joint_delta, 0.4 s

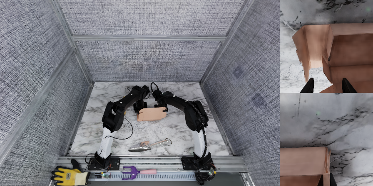R joints 30 123 93 -56 2 26, 369 -94 22, 8 0 -100, 6 -100 0, 5. L joints -33 125 108 -75 8 -37, 337 60 73, -9 -10 -99, 8 -99 9, 39. Camera -124 72 881, 64 0 -77, 0 -100 0

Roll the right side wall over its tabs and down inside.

R500500500500500500497 L486481418578495482501
